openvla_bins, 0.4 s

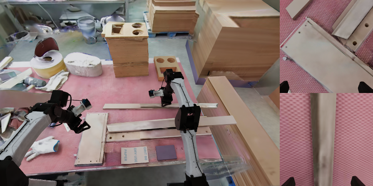R 153 54 987, -19 58 79, -3 -81 58, 73. L -298 150 772, 35 34 87, 67 57 -48, 95. Camera 858, 3 -65 -76

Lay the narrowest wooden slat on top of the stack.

128 128 128 128 128 128 193 128 128 128 128 128 128 254
